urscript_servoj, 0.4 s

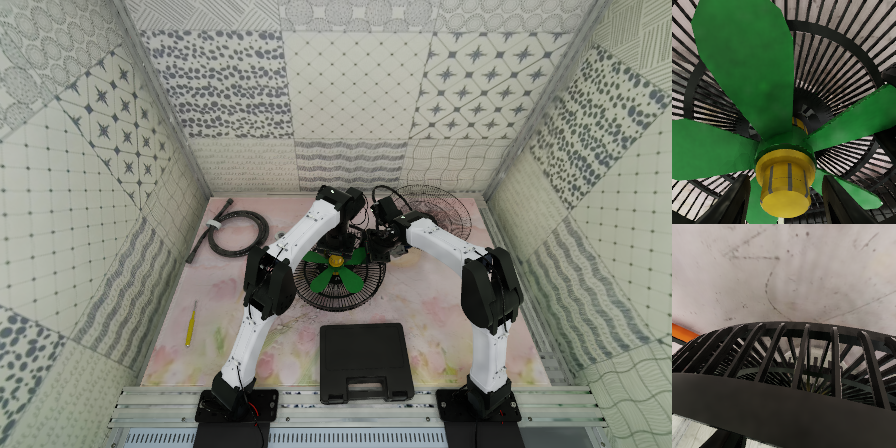R joints 28 116 94 -44 -18 113, 396 -32 98, 17 44 -88, -97 -10 -24, 55. L joints -35 132 131 -89 -1 -22, 369 54 128, 0 0 -100, -22 -97 0, 53. Camera -109 61 875, 63 -1 -78, 0 -100 1
servoj([0.4945, 2.0228, 1.6327, -0.7743, -0.3149, 1.9649]) # right
rq_move(104) # right
servoj([-0.6093, 2.2978, 2.2913, -1.5468, -0.0191, -0.3789]) # left
rq_move(107) # left

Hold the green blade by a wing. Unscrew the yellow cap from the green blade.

rq_move(132) # right
servoj([-0.6034, 2.2853, 2.2740, -1.5334, -0.0048, -1.4195]) # left
rq_move(105) # left
